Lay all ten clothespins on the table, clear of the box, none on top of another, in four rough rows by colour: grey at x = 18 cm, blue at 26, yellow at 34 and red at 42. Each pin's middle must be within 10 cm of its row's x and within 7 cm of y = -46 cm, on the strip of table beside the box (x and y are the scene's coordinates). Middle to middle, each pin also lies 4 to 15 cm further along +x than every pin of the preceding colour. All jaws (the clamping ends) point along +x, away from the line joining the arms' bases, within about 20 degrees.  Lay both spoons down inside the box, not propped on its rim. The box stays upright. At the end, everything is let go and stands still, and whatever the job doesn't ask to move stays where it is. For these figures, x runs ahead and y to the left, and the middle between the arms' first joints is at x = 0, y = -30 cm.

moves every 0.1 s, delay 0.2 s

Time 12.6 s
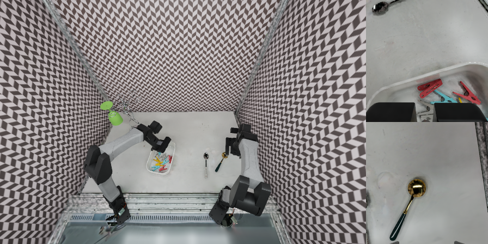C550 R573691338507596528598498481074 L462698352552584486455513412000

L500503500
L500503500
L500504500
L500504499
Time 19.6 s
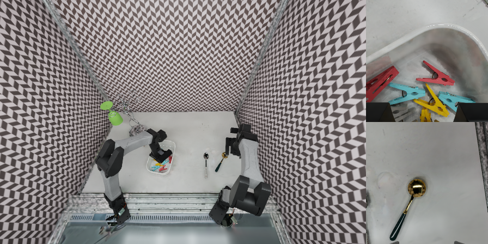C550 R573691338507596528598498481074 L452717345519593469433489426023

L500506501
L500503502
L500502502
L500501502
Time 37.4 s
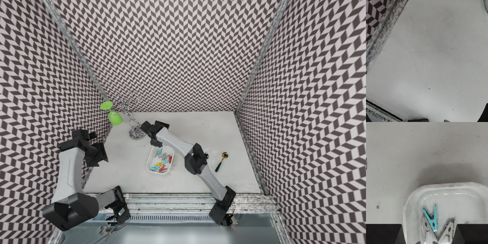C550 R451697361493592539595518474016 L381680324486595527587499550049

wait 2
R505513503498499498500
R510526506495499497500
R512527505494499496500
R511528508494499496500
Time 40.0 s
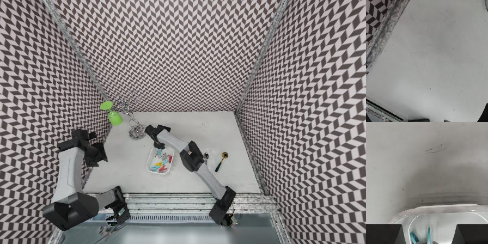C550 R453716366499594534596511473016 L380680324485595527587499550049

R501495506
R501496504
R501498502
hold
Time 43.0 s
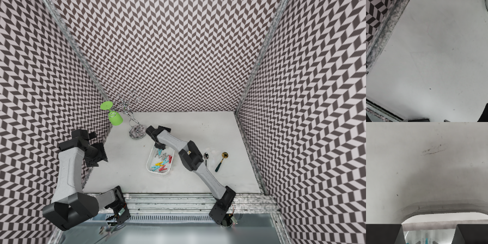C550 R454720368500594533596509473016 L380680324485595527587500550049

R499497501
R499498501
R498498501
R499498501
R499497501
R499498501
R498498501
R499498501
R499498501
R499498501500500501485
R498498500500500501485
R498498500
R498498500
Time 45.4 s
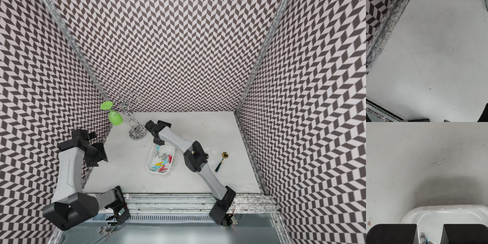C550 R453704369493591540595519474003 L380680324485595527587500550049

R503482497
R502481498
R502481498
R502481498502500502498
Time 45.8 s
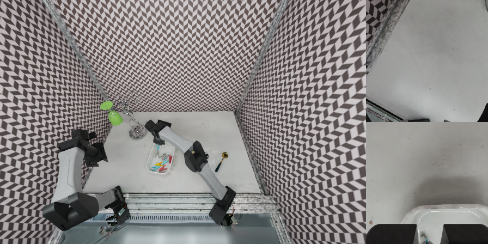C550 R453703368493591540595519474003 L380680324485595527587500550049

R501482498502500503498
R500485499502500503498
R501492499
R501503499
R501510498
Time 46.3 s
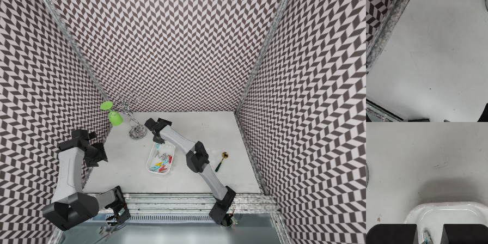C550 R454697368490590542594522475003 L380680324485595527587500550049

R501511498
R501510499
R500507500
R499506500
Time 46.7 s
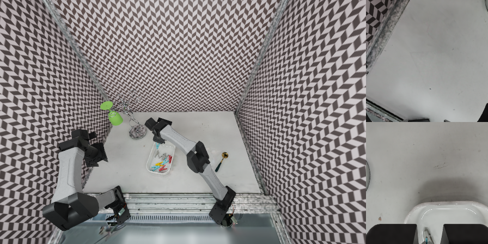C550 R454697368490590542594522475003 L380680324485595527587500550049

R499506499
R500506500
R500506500
R500505500
R500505500
R500505500
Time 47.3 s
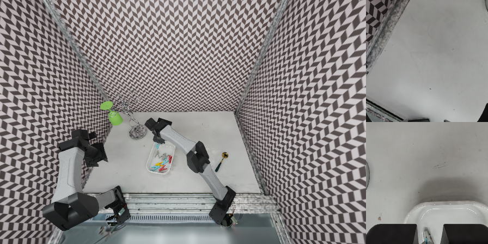C550 R454697368490590542594522475003 L380680324485595527587500550049

R500505500
R500504500
R500504500
R500504500
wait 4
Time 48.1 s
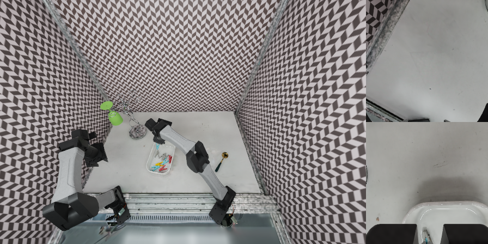C550 R454698368490591541594521475003 L380680324485595527587500550049

R503487499501492498498
R506475498503485497498
R509471495502478494498
R510469496502475493498
R511472497501474492498
R512482497500473490498
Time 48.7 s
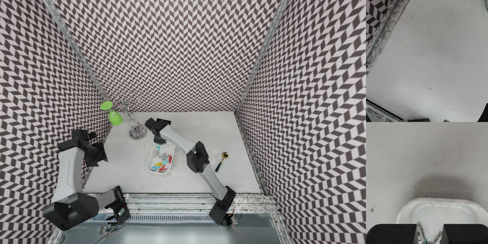C550 R456696365491592539598515487003 L380680324485595527587500550049

R514491497499473489498
R515494496498473489498
R516492496498473490498
R516490497499472492498
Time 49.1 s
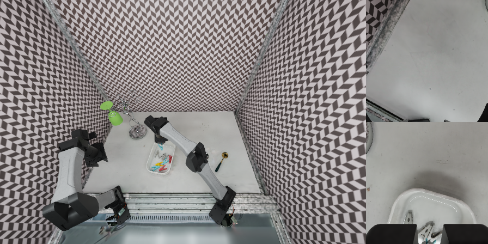C550 R460692362492594533599505512003 L380680324485595527587500550049

R516482497500472494498
R518475495501472495498
R520479493500472494498
R521483493500472494498
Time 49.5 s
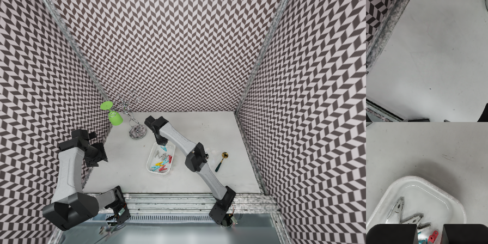C550 R464693360493596527593496537003 L380680324485595527587500550049

R522485492499472494498
R519485493499471495498
R516483495500471497498
R515482495500471498498
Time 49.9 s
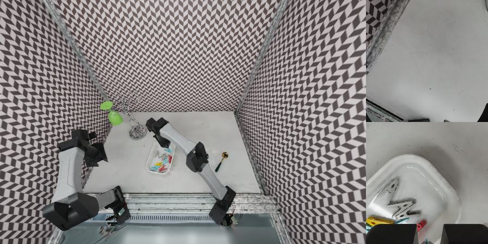C550 R470695356497598520579490561003 L380680324485595527587500550049

R514482495500471498498
R513483496500471499498
R512484496500471499498
R512485495499470499498
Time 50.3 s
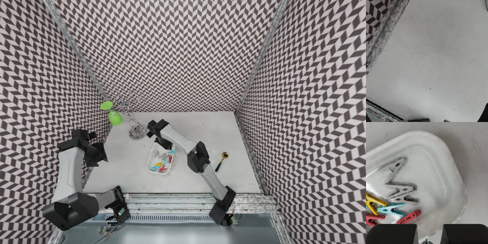C550 R475697354499599513559490580003 L380680324485595527587500550049

R512485495498470500498
R511486495498470500498
R510486495498470501498
R509486496498470502498
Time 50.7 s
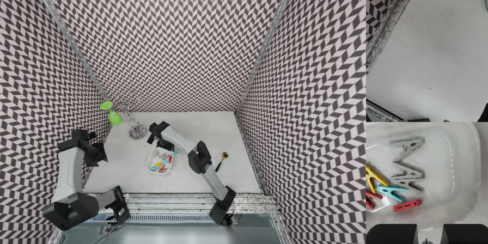C550 R479699352502600507535493593003 L380680324485595527587500550049

R509486496498470502498
R509487496498470503498
R509487496498470504498
R509488496498470504498
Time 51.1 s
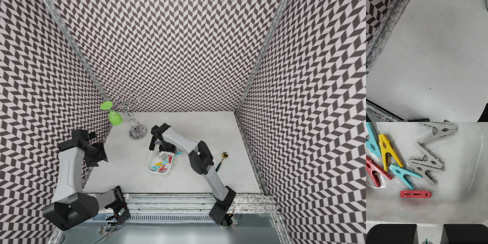C550 R484702349504600500508500600003 L380680324485595527587500550049

R509488496498470504498
R509489496498470505498
R509490496498470505498
R509490497498470506498
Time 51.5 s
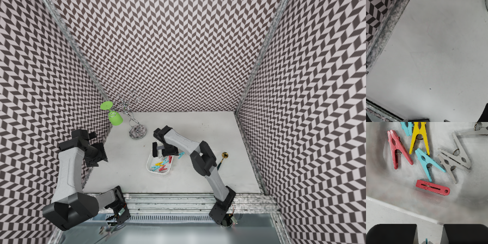C550 R488704346506600494481507598003 L380680324485595527587500550049

R509491497497470506498
R509492498497471507498
R509494499497471507498
R509495499497471508498
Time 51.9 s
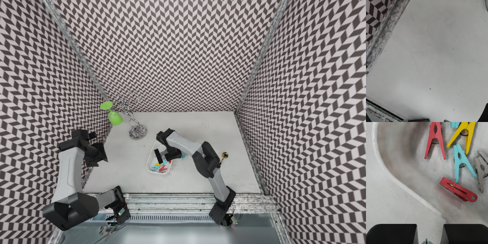C550 R492707343507599488454514588003 L380680324485595527587500550049

R509496498497471508498
R508497498497470509498
R507499498497470509498
R507501499497471509498
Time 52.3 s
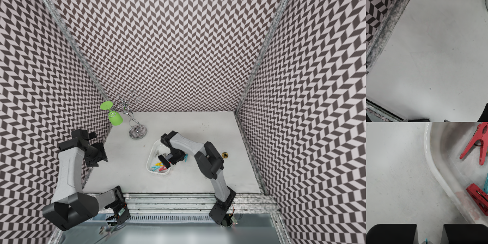C550 R496710341508598482432518571003 L380680324485595527587500550049

R505504500497474508498
R503504501497479507498
R501503502498483507498
R500502502499486506498
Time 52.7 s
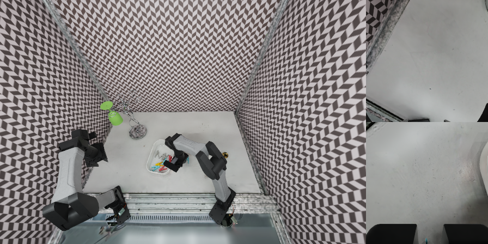C550 R499716339509597477416520551003 L380680324485595527587500550049

R500501502499489504498
R499498502500492504498
R499499503500494504498
R500501502501496503498
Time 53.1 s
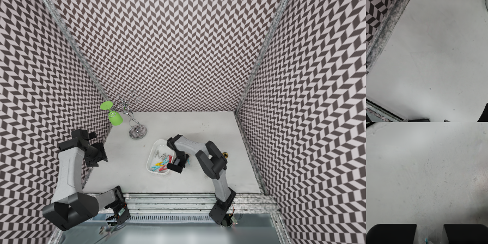C550 R500719339509596474410519539003 L380680324485595527587500550049

R500502503501496503498
R501501502501497502498
R500500503501498503498
R500499503502498503498
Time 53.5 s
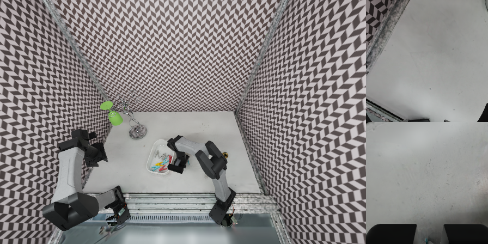C550 R500721339508596474408517535003 L380680324485595527587500550049

R500499503502499503498
R501498502502498502498
R500497502
R501498502
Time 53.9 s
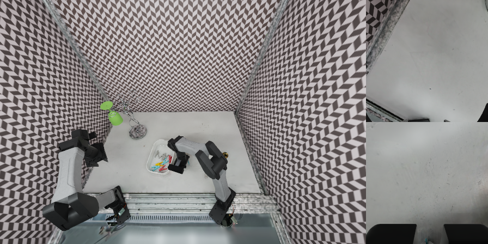C550 R500721339507597475408516535003 L380680324485595527587500550049

R500497502
R501497502
R501498502
R500497502
R501498502501499502514
R501498502501499502511
R500497502501498502510
R496498503501498503500
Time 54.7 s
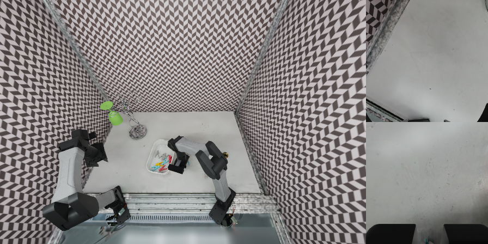C550 R500721339507597475408516535009 L380680324485595527587500550049

R497498503501498503500
R497498503501498503500
R497498503501498503500
R493482507505498506500
R490465510509498510500
R490461510509498510500
R492460508509498510500
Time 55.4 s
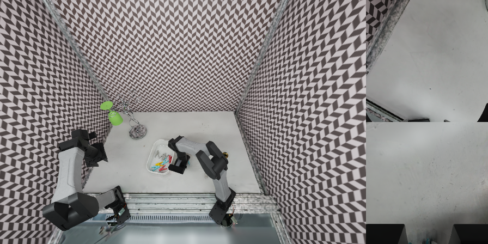C550 R501721339507597475408516535013 L380680324485595527587500550049

R487457503505504509500
R482451499501510509500
R471442499501517512500
R462437499502522515500
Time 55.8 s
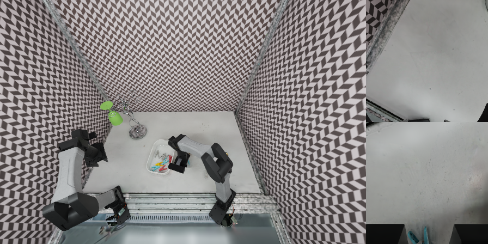C550 R499713339502598478408510537013 L380680324485595527587500550049

R461447495499524514510
R463457491495525511510
R464463489492525510500
R464467489491525509500
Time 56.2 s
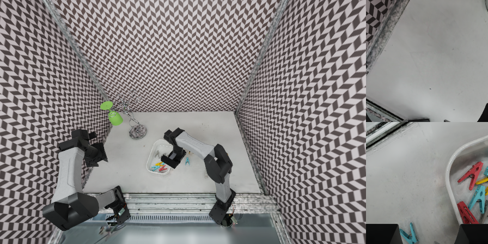C550 R490700339488597478416502555022 L380680324485595527587500550049

R462475487489525509500
R460479486488524509500
R462490486489522508500
R462500490490520508500
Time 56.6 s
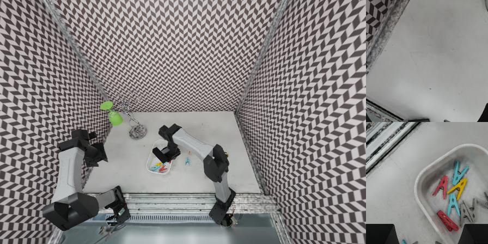C550 R479693337474593474432501573023 L380680324485595527587500550049

R475499492493514505500
R488506491492511502500
R494510492493509501500
R496514492493508500500
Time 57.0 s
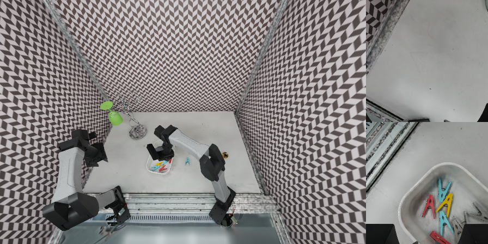C550 R469694335463588472446504584023 L380680324485595527587500550049

R499511492494506499500
R498509495496505500500
R497507497497504501500
R497507498497504500500
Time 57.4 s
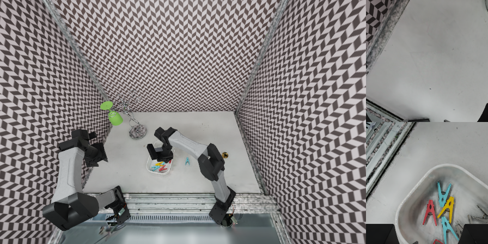C550 R468699334460587470452508587023 L380680324485595527587500550049

R497506498498503500500
R498506499498503500500
R499507499
R499507499
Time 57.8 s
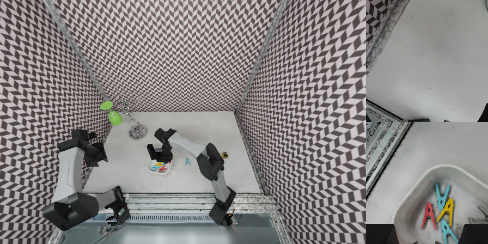C550 R466701334458586470455509589023 L380680324485595527587500550049

R500505499
R500502498
hold
hold
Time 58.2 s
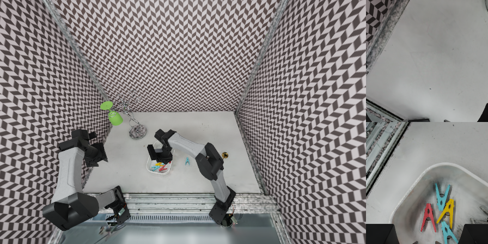C550 R466703333458586470456510589023 L380680324485595527587500550049

hold
R495507498501500499500
R490515496503500498500
R487520493502500498500
R489520490501500497500
R493514492501500497500
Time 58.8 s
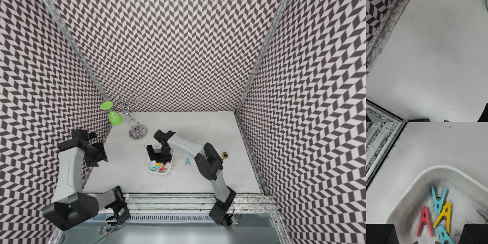C550 R463706334457585471456508589023 L380680324485595527587500550049

R494510495
R494508496
R495509496501500499500
R496508496
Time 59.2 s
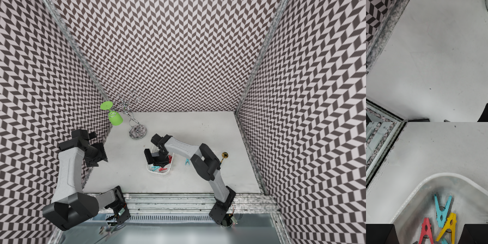C550 R460711331458586470456509589023 L380680324485595527587500550049

R497507495
R496507495500500499500
R496507494
R497506494499500499500
